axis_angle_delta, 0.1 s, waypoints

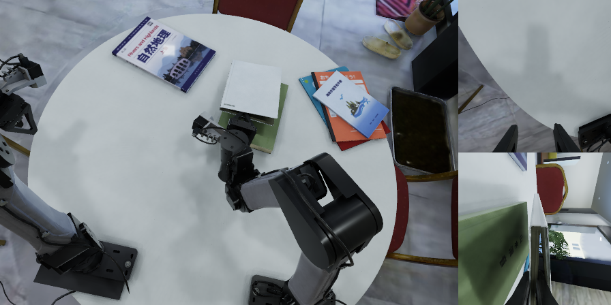R 400 -31 91, 98 -2 -21, 21 -6 98, 8. L 225 436 111, 0 -24 -97, -25 -94 24, 39. Camera -6 21 717, 42 -5 -90, 19 -97 15

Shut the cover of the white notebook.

right position: -1.0 -1.4 -1.5; rotation: -0.64 0.28 -0.72 4.8; gripper: 0.0
left position: -0.1 0.0 0.0; rotation: -0.63 0.78 -0.02 0.7; gripper: 4.0
